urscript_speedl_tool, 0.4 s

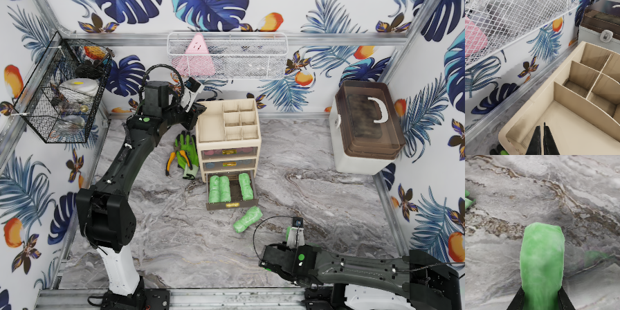R 198 886 244, 13 81 57, 99 -6 -15, 27. L -93 649 615, 64 44 63, 69 4 -72, 5. Camera 944, 1 83 56, 100 -1 0

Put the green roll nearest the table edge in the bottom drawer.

speedl(in_tool([0.081, -0.075, -0.006, 0.07, 0.02, -0.07]), a=5) # right
rq_move(196) # right
speedl(in_tool([0.000, 0.000, 0.000, 0.00, 0.00, 0.00]), a=5) # left
rq_move(240) # left
